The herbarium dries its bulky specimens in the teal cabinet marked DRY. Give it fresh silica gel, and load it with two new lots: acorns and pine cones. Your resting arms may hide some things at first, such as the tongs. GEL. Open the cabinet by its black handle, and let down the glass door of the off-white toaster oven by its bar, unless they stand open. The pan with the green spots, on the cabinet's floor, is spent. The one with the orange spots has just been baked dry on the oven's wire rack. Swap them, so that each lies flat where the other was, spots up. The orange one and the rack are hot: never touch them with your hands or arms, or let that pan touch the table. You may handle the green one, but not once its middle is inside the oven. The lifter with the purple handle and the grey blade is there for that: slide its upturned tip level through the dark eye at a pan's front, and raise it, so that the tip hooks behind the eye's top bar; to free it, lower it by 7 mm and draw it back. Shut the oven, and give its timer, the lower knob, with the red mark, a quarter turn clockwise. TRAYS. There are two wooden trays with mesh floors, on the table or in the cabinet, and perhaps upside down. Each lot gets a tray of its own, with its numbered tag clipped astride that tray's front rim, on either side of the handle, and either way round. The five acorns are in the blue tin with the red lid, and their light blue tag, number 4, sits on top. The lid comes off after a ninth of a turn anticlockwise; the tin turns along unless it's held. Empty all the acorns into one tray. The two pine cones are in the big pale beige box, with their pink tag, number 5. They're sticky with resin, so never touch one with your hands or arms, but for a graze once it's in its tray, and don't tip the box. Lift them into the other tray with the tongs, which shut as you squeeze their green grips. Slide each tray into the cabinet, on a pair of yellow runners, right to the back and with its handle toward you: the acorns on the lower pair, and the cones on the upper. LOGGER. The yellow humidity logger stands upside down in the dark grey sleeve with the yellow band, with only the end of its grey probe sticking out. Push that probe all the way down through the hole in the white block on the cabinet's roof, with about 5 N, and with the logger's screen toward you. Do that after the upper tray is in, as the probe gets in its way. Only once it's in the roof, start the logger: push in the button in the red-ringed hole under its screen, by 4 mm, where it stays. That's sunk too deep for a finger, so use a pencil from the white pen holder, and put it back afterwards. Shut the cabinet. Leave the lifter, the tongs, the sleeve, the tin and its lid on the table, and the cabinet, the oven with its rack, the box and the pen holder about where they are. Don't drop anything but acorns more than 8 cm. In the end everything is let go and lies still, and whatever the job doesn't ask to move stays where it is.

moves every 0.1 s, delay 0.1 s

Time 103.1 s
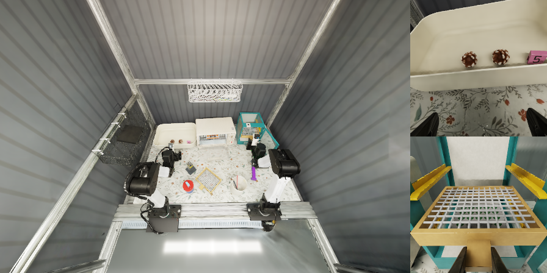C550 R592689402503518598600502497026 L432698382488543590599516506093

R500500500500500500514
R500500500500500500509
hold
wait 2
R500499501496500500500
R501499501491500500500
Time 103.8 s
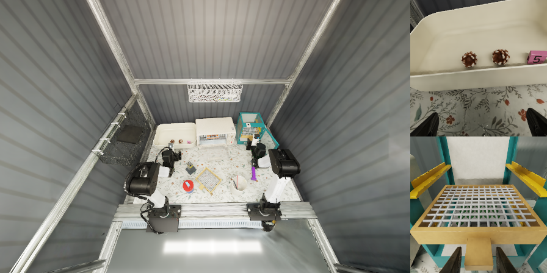C550 R592690402503520598600502497039 L432698382488543590599516506093

R501499501487500500500
R501499503485500500500
R501504503483501500500
R502509501481501500500
R501512499480501500500
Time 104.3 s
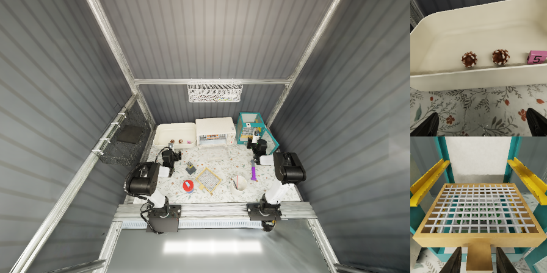C550 R592687402502532595600502497039 L432698382488543590599516506093

R501510499480500500500
R501508499486500500500
R501506499491500500500
R501506498495501500500
R501501500
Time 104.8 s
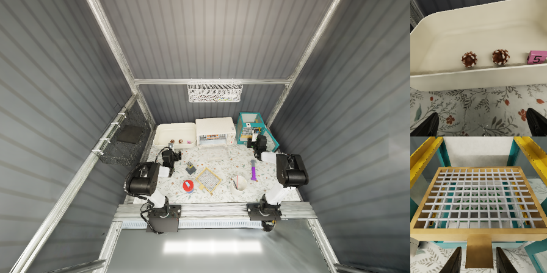C550 R592690401502549587600501497039 L432698382488543590599516506093

R502497503
R502496503
R501495504
R501495504
R501496503
